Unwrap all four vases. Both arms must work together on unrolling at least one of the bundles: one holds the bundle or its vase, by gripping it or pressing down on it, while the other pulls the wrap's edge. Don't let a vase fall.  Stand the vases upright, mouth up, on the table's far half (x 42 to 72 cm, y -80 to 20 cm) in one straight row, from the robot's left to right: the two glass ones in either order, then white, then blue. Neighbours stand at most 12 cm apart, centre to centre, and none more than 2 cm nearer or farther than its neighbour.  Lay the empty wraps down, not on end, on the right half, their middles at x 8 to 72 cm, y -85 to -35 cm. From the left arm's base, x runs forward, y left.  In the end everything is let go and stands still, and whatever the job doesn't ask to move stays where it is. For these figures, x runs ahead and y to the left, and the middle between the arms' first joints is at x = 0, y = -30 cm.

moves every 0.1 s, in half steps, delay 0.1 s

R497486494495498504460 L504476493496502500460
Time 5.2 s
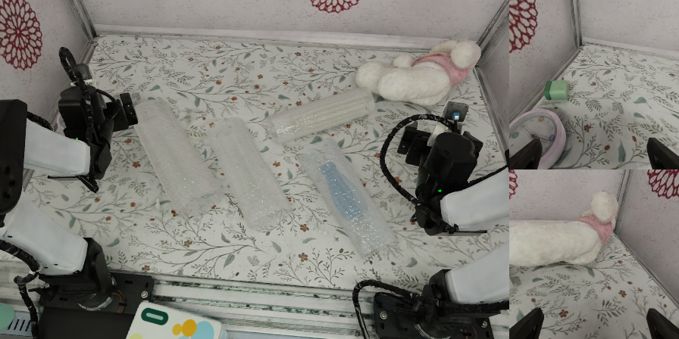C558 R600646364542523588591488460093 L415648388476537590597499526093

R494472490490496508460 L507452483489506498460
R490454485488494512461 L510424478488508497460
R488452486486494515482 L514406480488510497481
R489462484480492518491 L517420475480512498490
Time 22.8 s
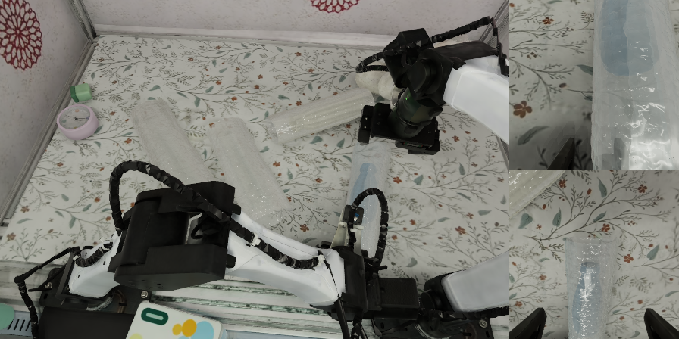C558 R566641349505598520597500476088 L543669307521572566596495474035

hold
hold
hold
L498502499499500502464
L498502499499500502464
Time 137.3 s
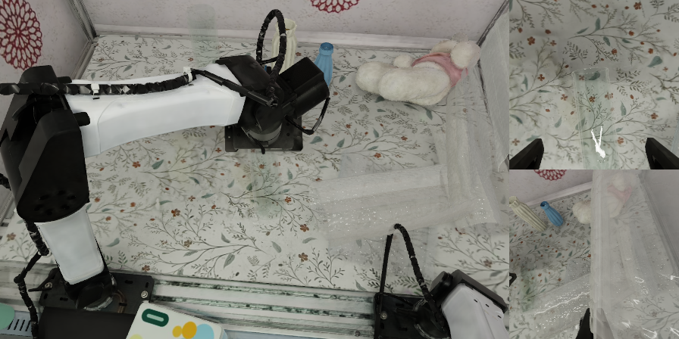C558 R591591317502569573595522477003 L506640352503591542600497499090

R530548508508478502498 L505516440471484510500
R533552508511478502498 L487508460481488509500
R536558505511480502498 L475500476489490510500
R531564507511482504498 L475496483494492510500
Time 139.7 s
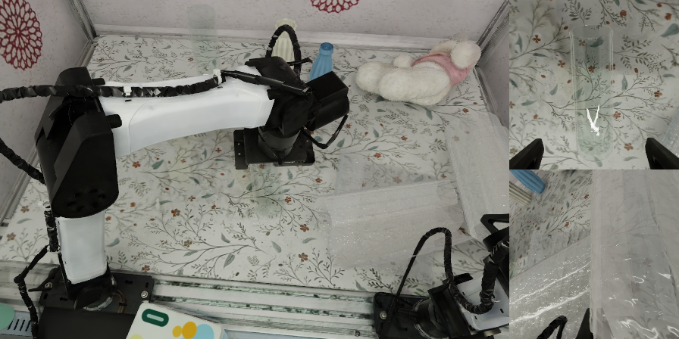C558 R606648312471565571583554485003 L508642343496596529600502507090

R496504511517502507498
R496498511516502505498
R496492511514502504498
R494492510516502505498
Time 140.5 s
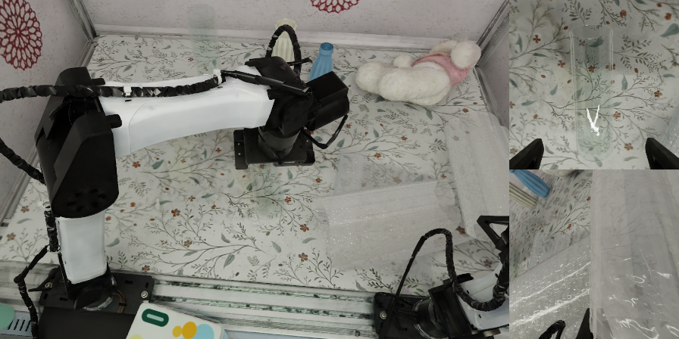C558 R606650313469560574581557487003 L508642343496596529600502507090

R498496503
hold
hold
hold
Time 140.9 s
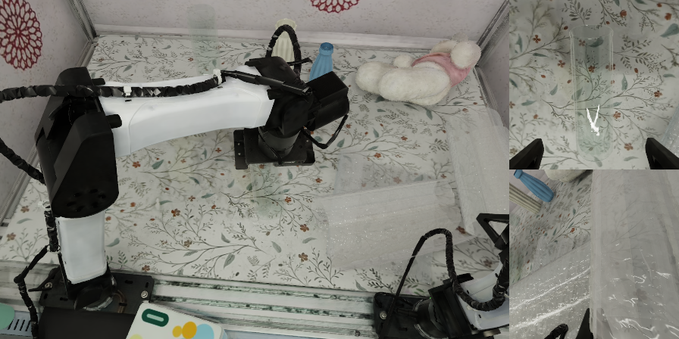C558 R606649314469558576580558488003 L508642343496596529600502507090

hold
hold
hold
hold
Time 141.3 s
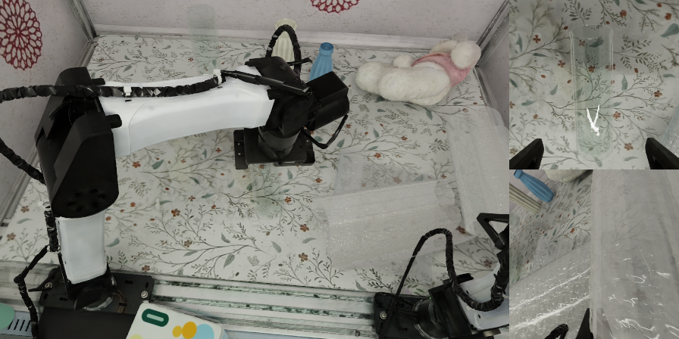C558 R606649314469558576581558489003 L508642343496596529600502507090

hold
R501500498499500502533 L498522515483498497500
R501500498499500502533 L495542532468498495500
R497492470498500499522 L495562544455496494500
R492482442 L497570549450496494500
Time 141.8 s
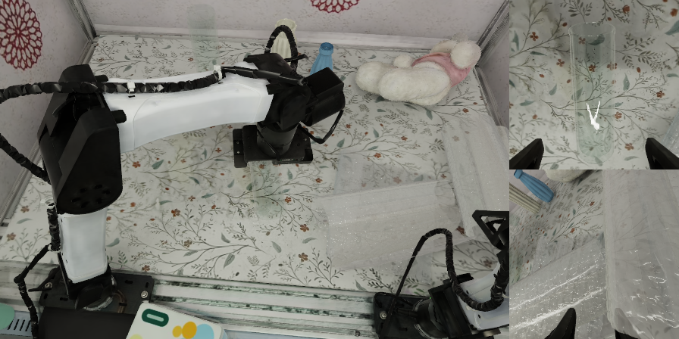C558 R606649314470558576581558488035 L507645345496597522600502509090

R490482446 L505550526460502493500
R482458459497492494500 L509548508466504491500
R478434471495488488500 L507552504466504491500
R484434476495492488500 L510548503472504493500
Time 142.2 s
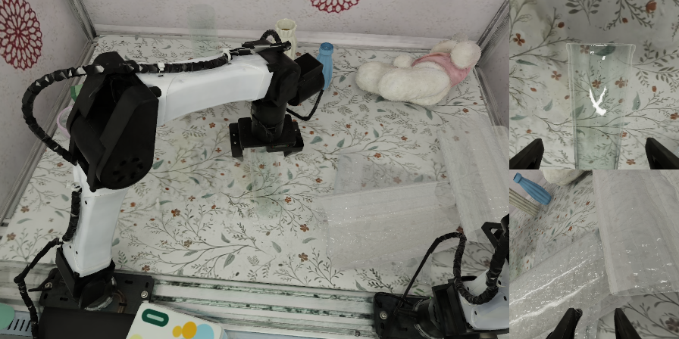C558 R606646307474558577581556485035 L506654352497600505599502511090

R485426491494494487500 L507560504475502495500
R478422506492492490500 L505564503481500493500
R481418512492494490500 L509564501483500493500
R481416524488496486500 L505552499487500495500
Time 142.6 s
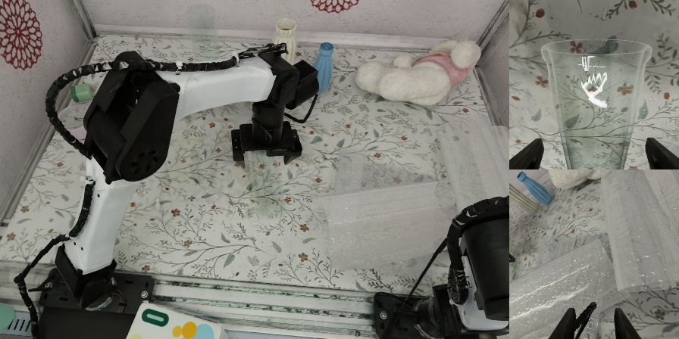C558 R606634306481562576588545486035 L506662353498600495599502510090

R481422533485498486500 L505536499489500496500
R485442529485500491500 L504518500493500496500
R495448527484504488500 L503512499493500496500
R505456526482508487500 L500512500493498496500
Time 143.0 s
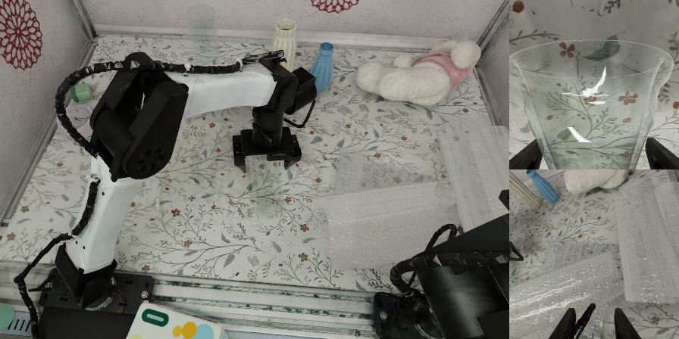C558 R602621311484568572594534489035 L507666353499600493600501509090

R509456528483506481500 L501512498492498498500
R515460525486508480500 L498512499494498499500
R518464520488510481500 L499510497
R522470518490510482500 L501504498
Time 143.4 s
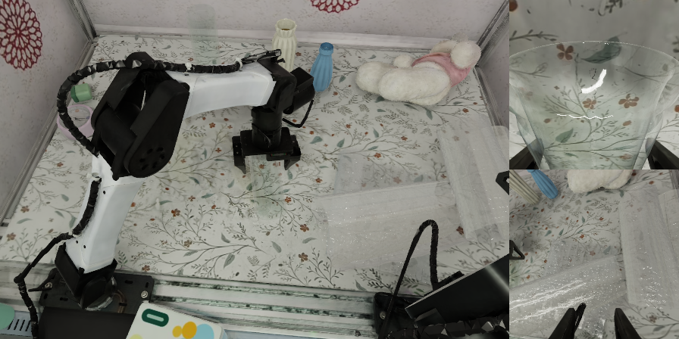C558 R599616315486573567595528490035 L507667353500600490599501510090

R523472516492508482500
R524474514494508483500
R524474514494506483500
R521474515497506482500
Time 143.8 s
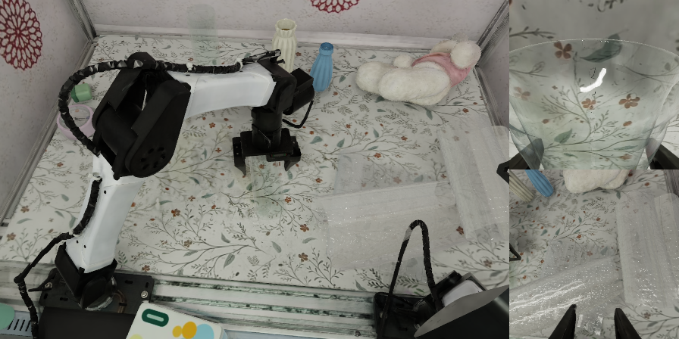C558 R599613317490576564597523488035 L507668352501599489599500510090

R521474515497506482500
R521478515497506485500
R523478512499506486500
R524482510501506487500
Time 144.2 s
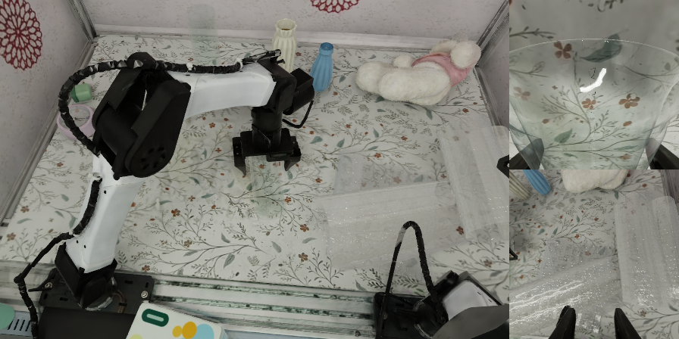C558 R598611319492578562597520487035 L507668352501599489599501510090

R524484510502504489500
R522484510503502488500
R522484510503502488500
R520484509503502488500
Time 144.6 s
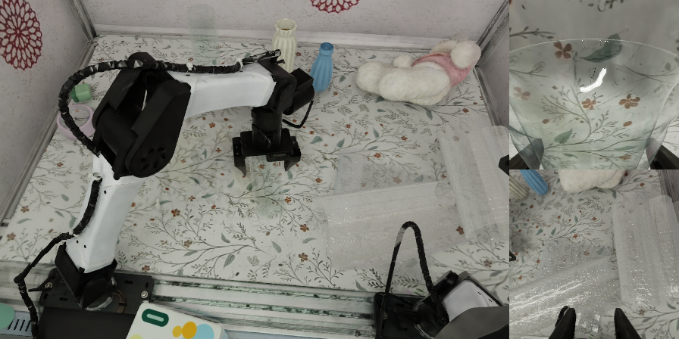C558 R599611319493579561597519486035 L507668352501599489599501510090

R518486508503502490500
R513492505501502494500
R505498503
R502498501
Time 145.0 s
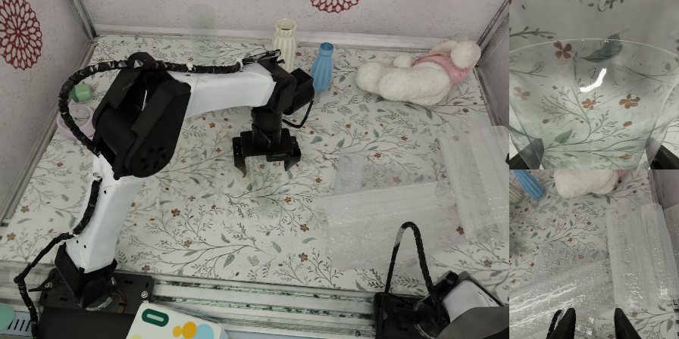C558 R601610320497578562598515485035 L507668352501599489599501510090

hold
hold
hold
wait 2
L500500500500500500460
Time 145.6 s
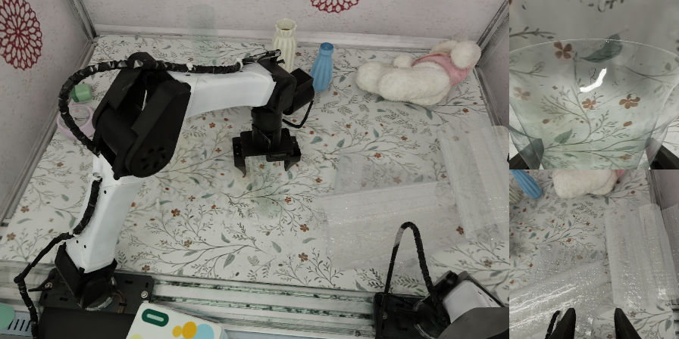C558 R602609320498578562598514485035 L507668352501599489599501510090

L500500500500500500460
L500500500500500500460
L502500501500500500460
L502500501500500500460
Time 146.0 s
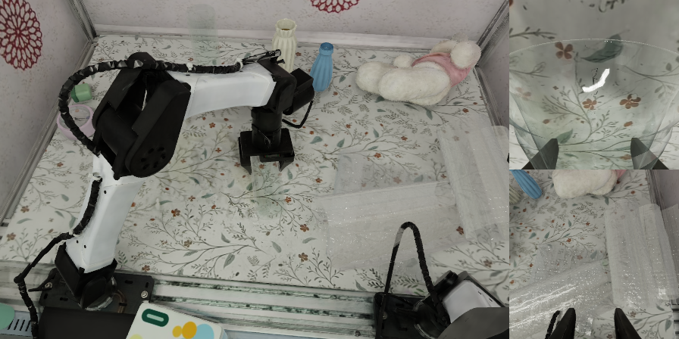C558 R602609320498578562598514485035 L507668352500599489599501510064

L500500500500500500460
L499452502515500502490
L501406503531500502490
L495368513545502503490
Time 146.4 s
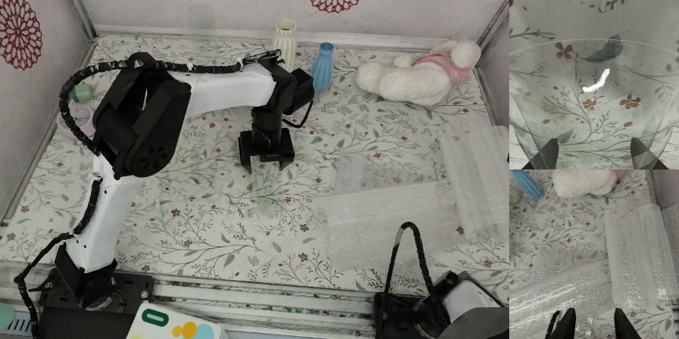C558 R602609320498578562598514485035 L506667353499600490599502510064

L493334524556502500490
L495358520542500495490
L484372539545502494490
L472392555547504495490
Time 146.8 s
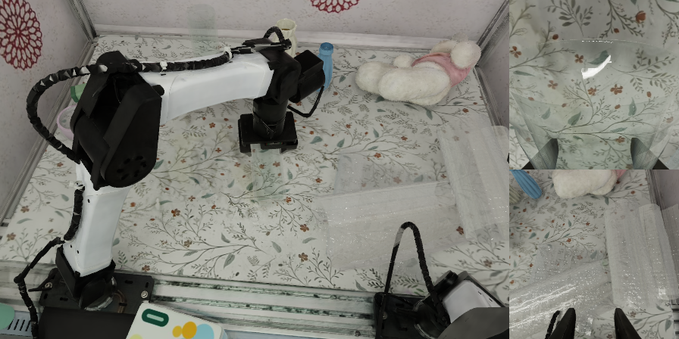C558 R602609320498578562598514485035 L506652356498599511600501509064

L462398575553508497490
L458392591560510493490
L455388608565510492490
L458388614570512492490
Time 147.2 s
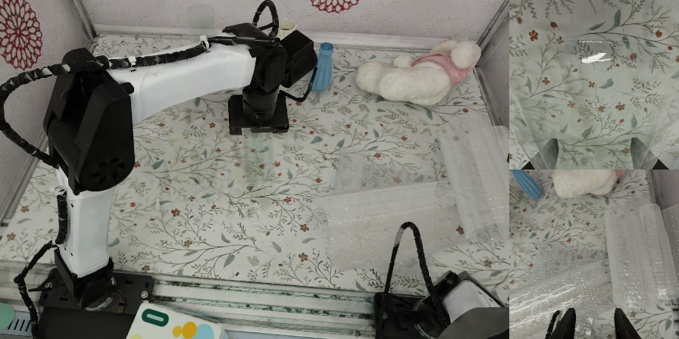C558 R602609320498579562598514485035 L501643364497596528600501506064

L466390608569514490490
L474392603569514490490
L486396587560512489490
L493394594564512487490
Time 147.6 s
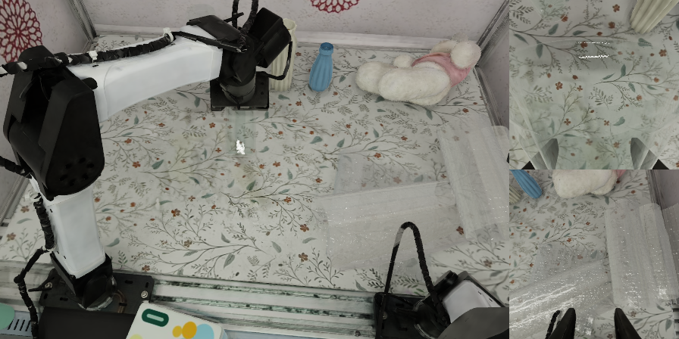C558 R601609320498579562598514485035 L493637377499587549600501500064

L497392600569512485490
L498400582562510486490
L505402589566508486490
L515402597573510483490
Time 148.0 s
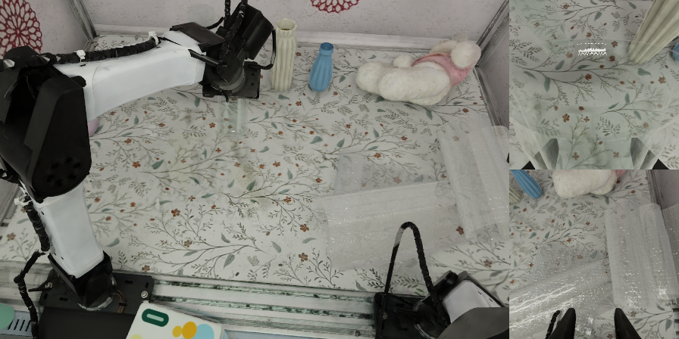C558 R601609320498579562598514485035 L490636388503578562600501494064

L521406606579512480490
L520406612582510479490
L523400618585510478490
L531402621588510477490
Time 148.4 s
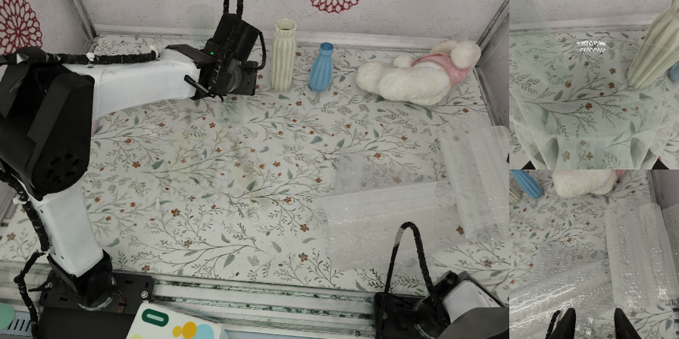C558 R601609320498579562598514485035 L490637400510562578599502486064

L531408616587512479490
L530408611587512479490
L529404603585512478490
L530396594582514474490
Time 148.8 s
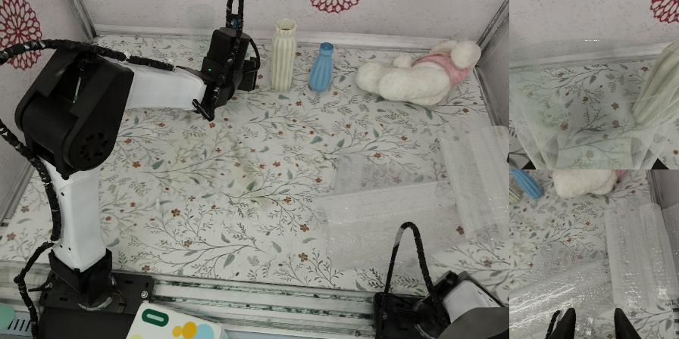C558 R601609320498579562598514485035 L491643414514545588598505482064

L530396578573512476490
L530406567560510477490
L528422554547508479490
L526436543538506483490
